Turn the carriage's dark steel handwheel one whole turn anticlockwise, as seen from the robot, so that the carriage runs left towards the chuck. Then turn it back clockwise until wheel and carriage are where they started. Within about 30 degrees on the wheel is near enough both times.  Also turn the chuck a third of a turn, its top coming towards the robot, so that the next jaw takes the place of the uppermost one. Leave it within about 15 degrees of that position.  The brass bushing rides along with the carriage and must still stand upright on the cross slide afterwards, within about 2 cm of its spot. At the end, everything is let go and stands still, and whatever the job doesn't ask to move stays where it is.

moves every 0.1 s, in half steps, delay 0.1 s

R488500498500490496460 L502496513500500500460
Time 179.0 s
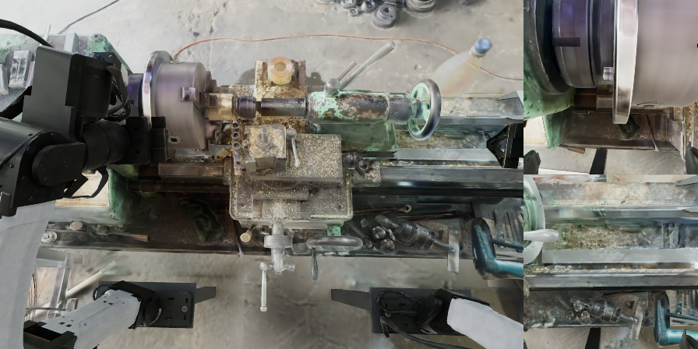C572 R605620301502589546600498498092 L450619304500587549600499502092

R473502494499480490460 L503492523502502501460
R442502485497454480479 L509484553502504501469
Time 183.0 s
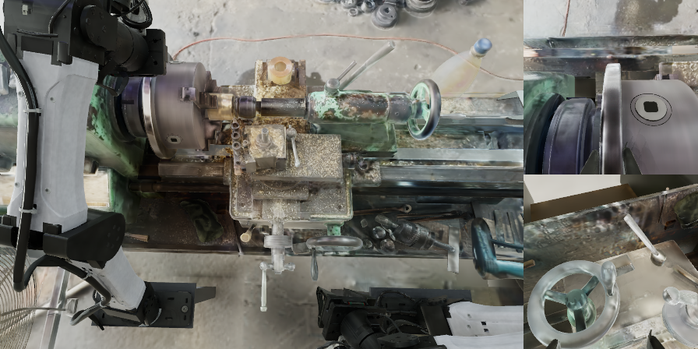C572 R535667242476583551405469505050 L453618339500588548600501499013

L507496410506504494500
L508516392506504497500
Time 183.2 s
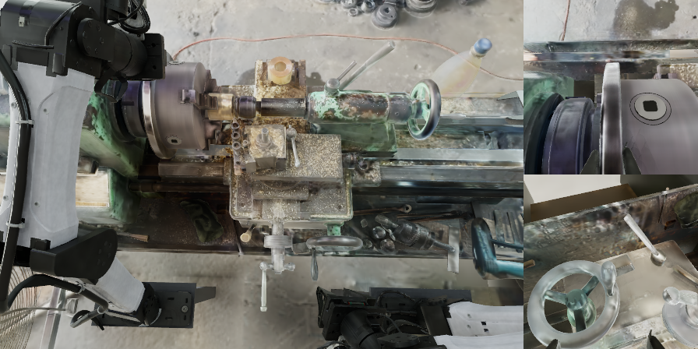C572 R535667242476583551405469505050 L453618337501586552600500498013

L508536380505504498500
L508562376504506500500
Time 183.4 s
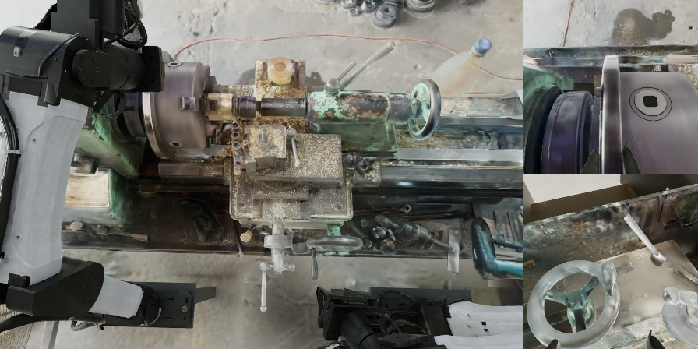C572 R535667242476583551405469505050 L453618333502581558600499498013

L507586378499506502500
L508612385496506503500
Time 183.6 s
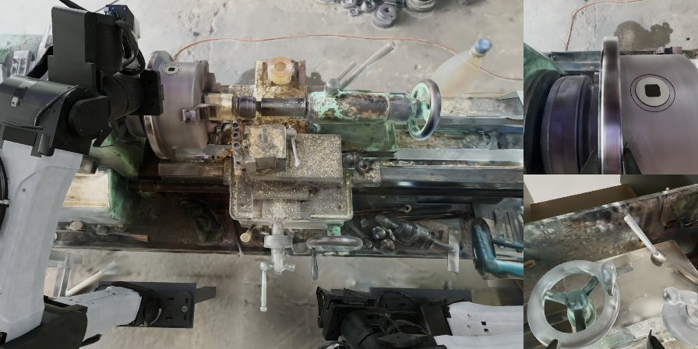C572 R535667242476583551405469505050 L453619326502576565600499498013

L507634394494506506500
L507656403492506507500
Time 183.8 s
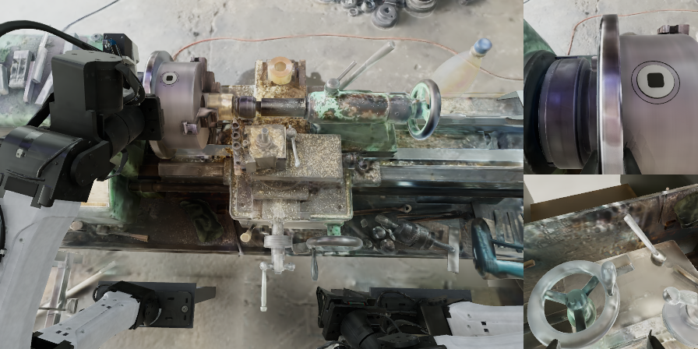C572 R535667242476583551405469505050 L452622319502570571600499498013

L505676409488506509500
L505682422490508510500
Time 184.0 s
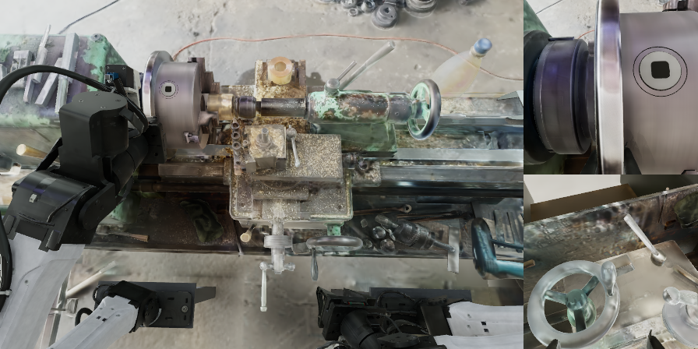C572 R535667242476583551405469505050 L452627314502563577600499497013

L503682430491506511500
L499678444495506513500
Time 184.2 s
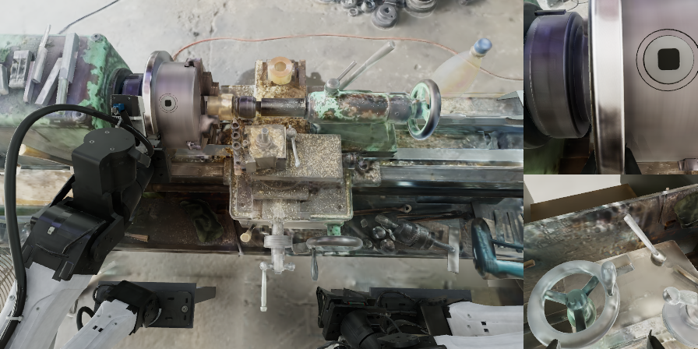C572 R535667242476583551405469505050 L452634310502557582600500497013

L498670455499504513500
L496658466502504513500
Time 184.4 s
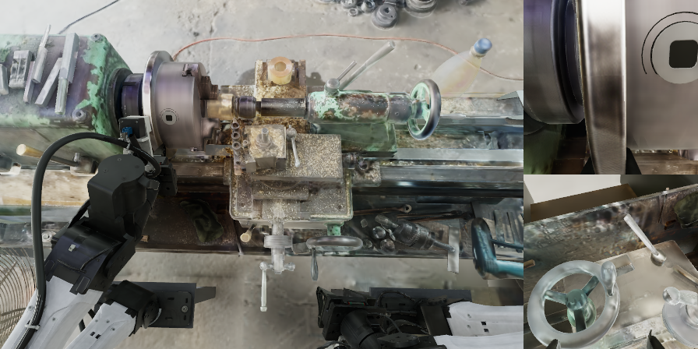C572 R535667242476583551405469505050 L452642308502550586600500498013

L494648474504504514500
R503522511 L494632478502504513500
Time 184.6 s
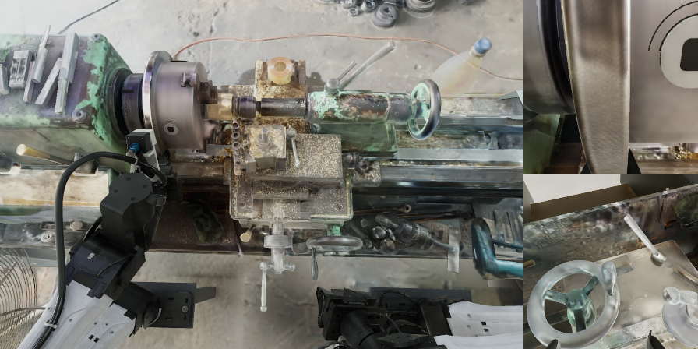C572 R535667242476583551405469505050 L452648309501541591600500499013

R503542523501500503500 L493626480498504512500
R500564537502500505500 L496574491502500508500
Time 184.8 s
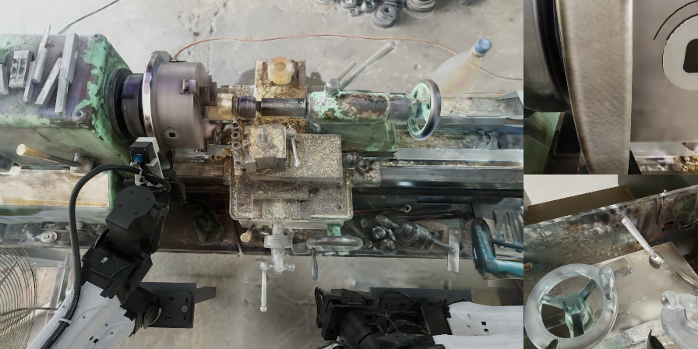C572 R534669242474583550405468504050 L452651310502531595600500498013

R494572547501500510500 L500528500508500502500
R491570548501500510500 L499510497506498501527
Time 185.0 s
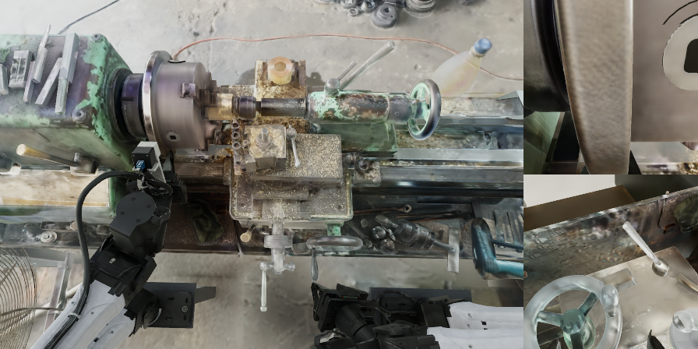C572 R533676245472581551407464505050 L452653310502526596600500498013

R492566543500498509500 L501492498505500498527
R489554535500496509500 L500490479503500499514
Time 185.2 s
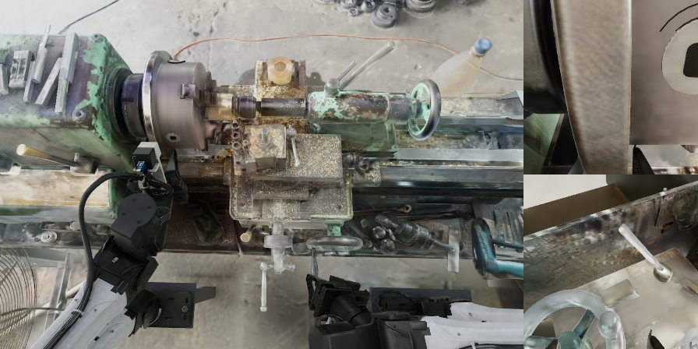C572 R531682249467579551409458506050 L452653311502525597600500498032

R490550529499496506500 L500490463
R491532520498496503500 L499480440
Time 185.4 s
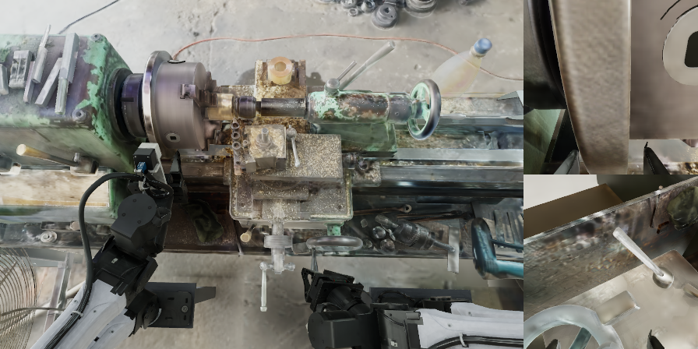C572 R529686252463577551411454505050 L452653309502526597600500498039

R492518514498498503500 L498478426505496498500
R492502509498498503471 L493478434506494497500
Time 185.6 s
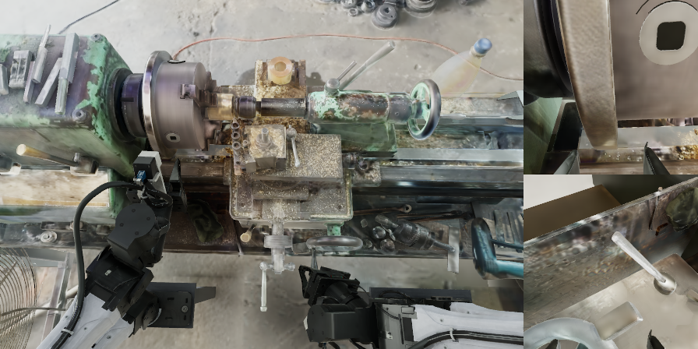C572 R528689253461576551412452504050 L453652304504527596600502495039

R494496506498500503471 L487480449507490495500
R497496505497500501486 L483488472505488496500
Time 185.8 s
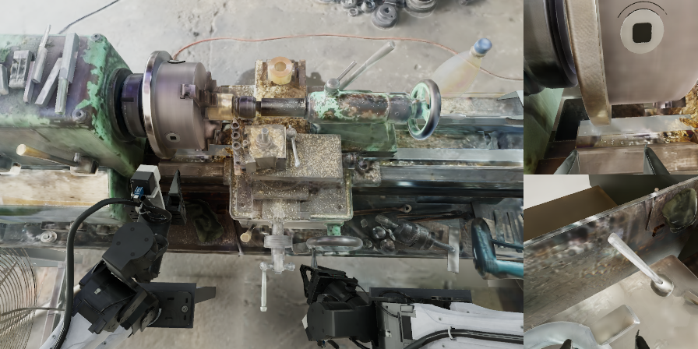C572 R528689254460576551413451503028 L454650298506525597600502494039

R497496505 L486486488506490494500
R497494505 L489490496504492493500
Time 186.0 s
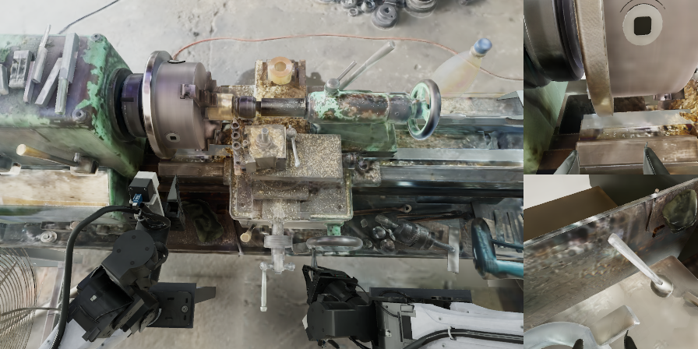C572 R528689254460576551413452503022 L453650296504524597600502495039

R497494505 L493490496503494495500
R497494505 L493492496503496495500
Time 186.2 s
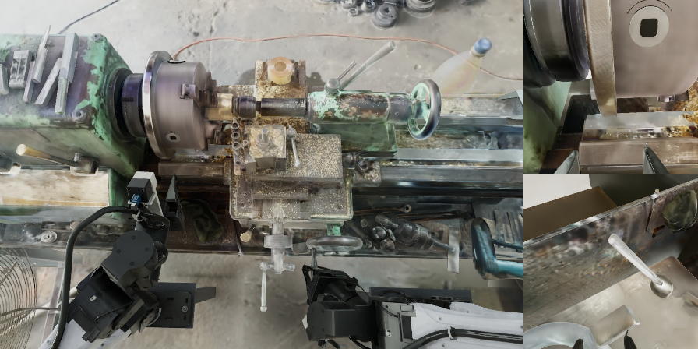C572 R528689254460576550412452503021 L453650296503524597600502497039

R497494505 L495492497503496495500
R497494505 L497492496
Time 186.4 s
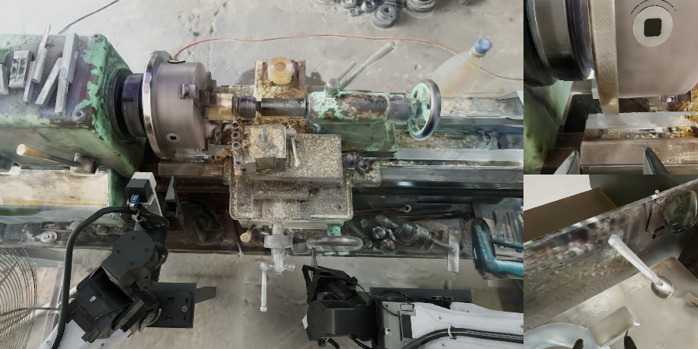C572 R527689254459577550413452503021 L452649296502524597600501498039

R498494503 L499496497
R496494503 L501496498
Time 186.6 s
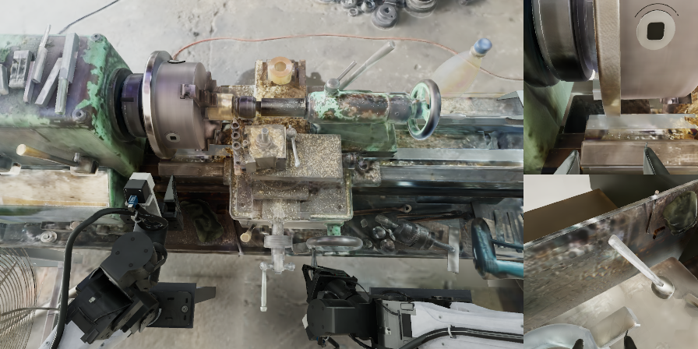C572 R527689254459577549413452504021 L452649296502523597600500498039

R496492503
R496494503
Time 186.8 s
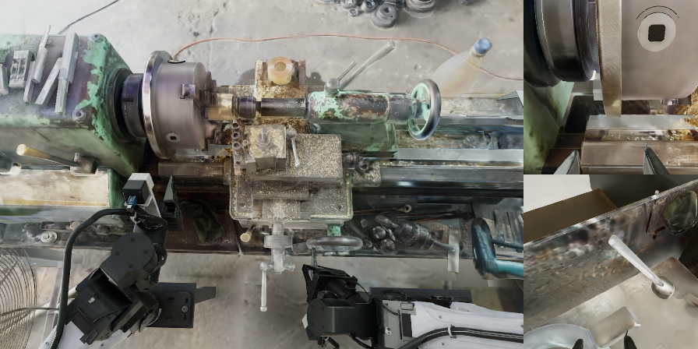C572 R527689254460577549413452504021 L452649296501523597600499499039

R496494503
R496494503
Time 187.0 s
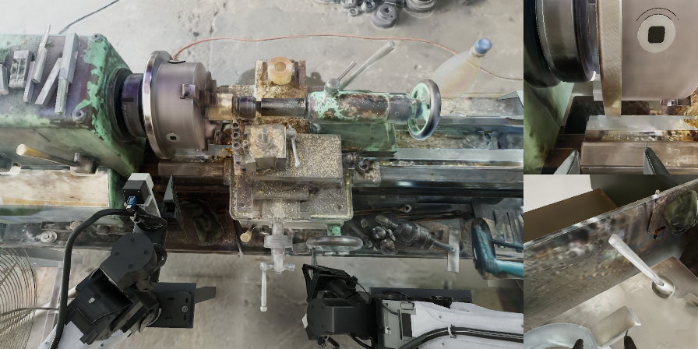C572 R528689254460577549412452504021 L452649296501523597600499499039

R497494501
R497494501
R497496501
R496496500
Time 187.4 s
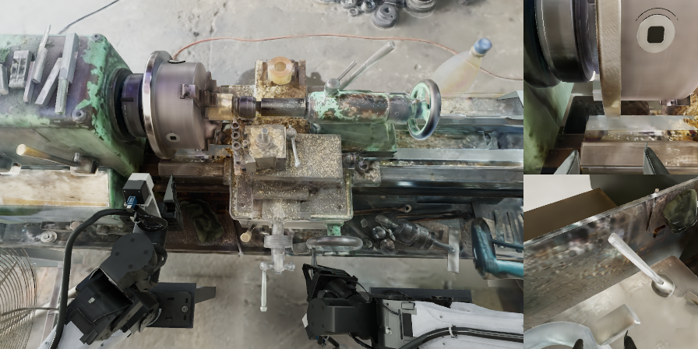C572 R528689254460577550413452504021 L452649296501523597600499499039

hold
hold
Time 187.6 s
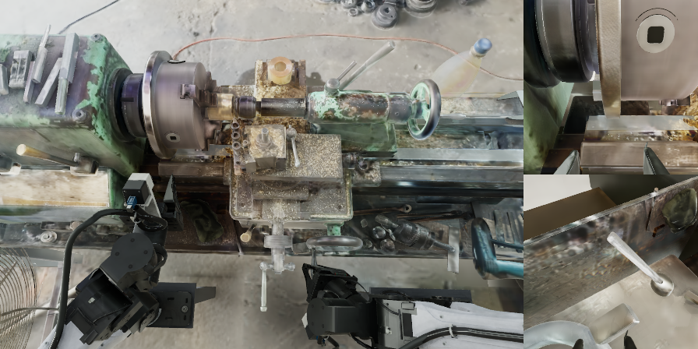C572 R527688254460577550413451504021 L452648296501523597600499499039

hold
hold
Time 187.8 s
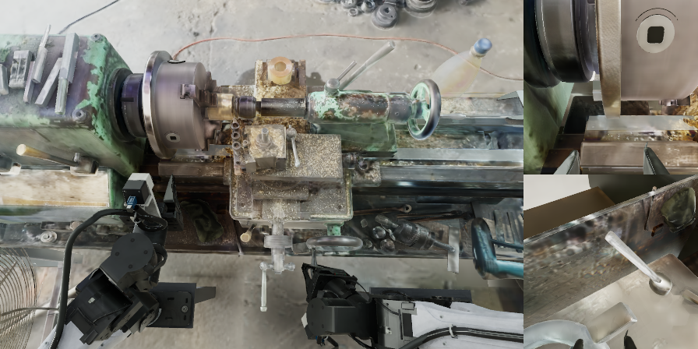C572 R527688254459577550413451504021 L452648296501523597600499499039

hold
R549538502501502482500
R597576504501504462500
R612604489493500452500
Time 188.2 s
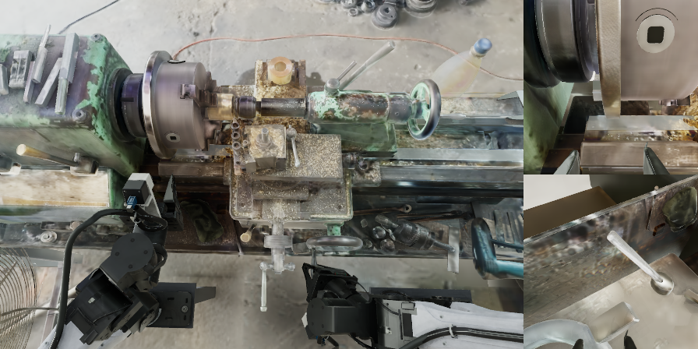C572 R528688254460577550413452504021 L452648296501523597600499499039

R622630475483498445500
R622632475482498442500
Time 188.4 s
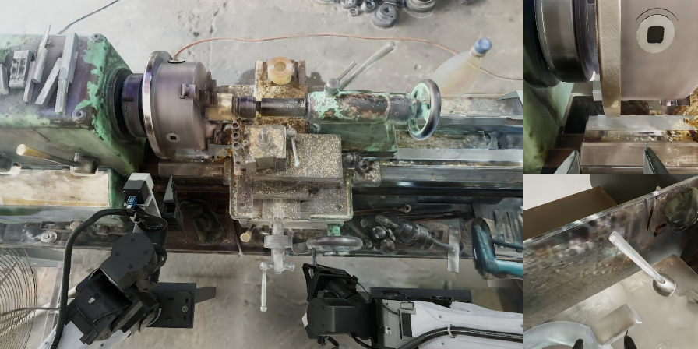C572 R528690255460577550412452504021 L452648296501523597600499499039

R627628475484498438500
R639622477484498431500
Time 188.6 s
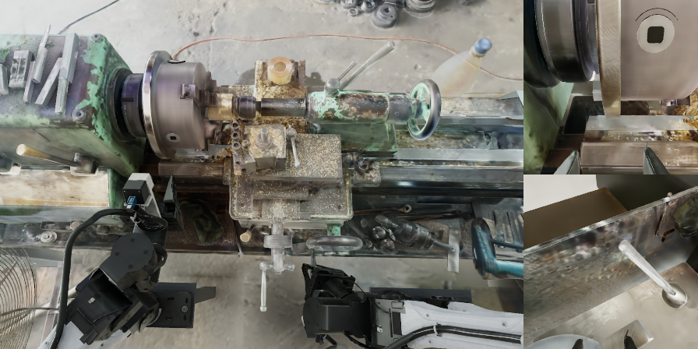C572 R528694254464579550410456504022 L452648296501523597600499499039

R648614478485500425500
R651594484488500415500
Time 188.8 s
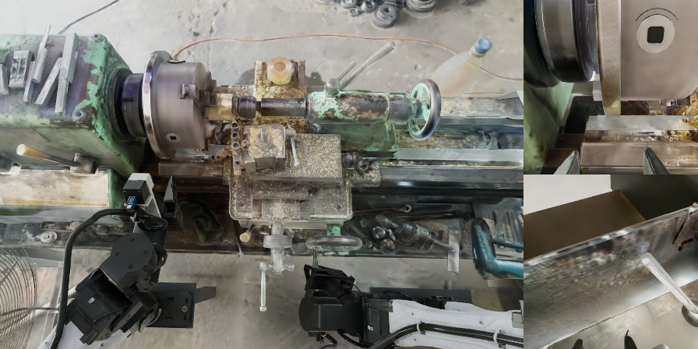C572 R531699254471582549407464505022 L452648296501523597600499499039

R647572488491502410500
R645540495494502405500
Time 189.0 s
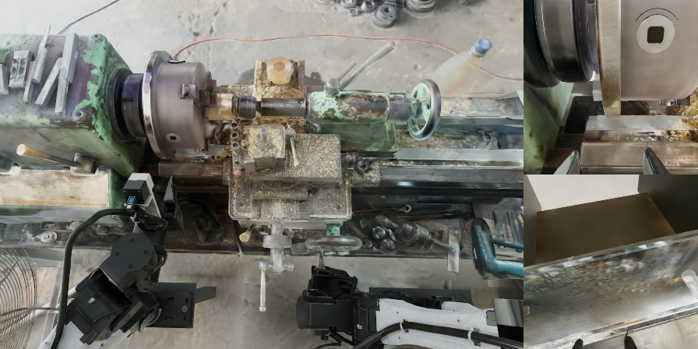C572 R537704254486586549402481505022 L452648296501523597600499499039

R642512497498502405500
R625490502500500410500
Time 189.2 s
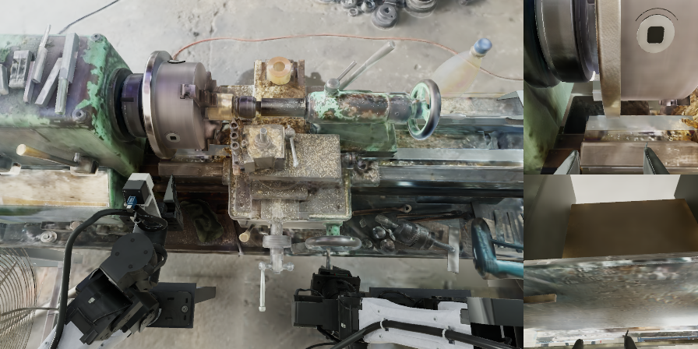C572 R542705254505587548400502505022 L452648296501523597600499499039

R607470505502500414500
R596460506504498429500
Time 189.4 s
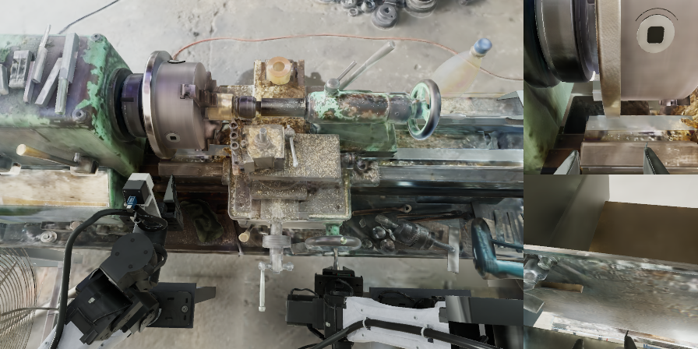C572 R549703254523585548403524505022 L452648296501523597600499499039

R577454506505498446500
R557452509507498463500
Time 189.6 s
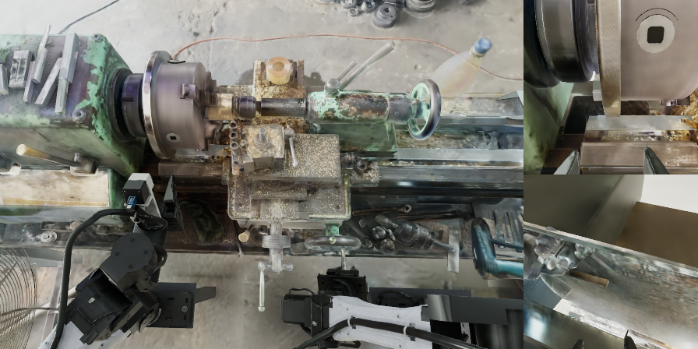C572 R553700254537580547408539505022 L452648296501523597600499499039

R542454510508498470500
R545454514510496483500
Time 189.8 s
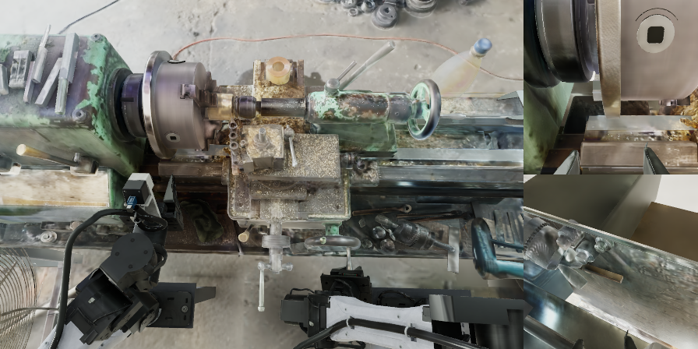C572 R556697254543577547411546505022 L452648296501523597600499499039

R550454517513494493500
R537450523517492510500
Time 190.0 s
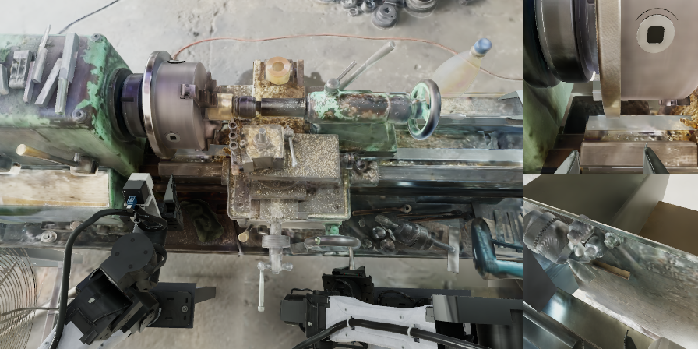C572 R557694254544576548412547505022 L452648296501523597600499499039

R527450529521490516500
R499476513511494529500
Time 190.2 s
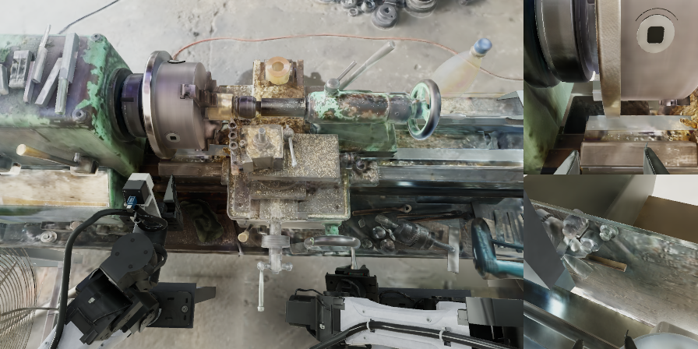C572 R556691254536579549408539505022 L452648296501523597600499499039

R474504497501498539500
R434500490496498555500
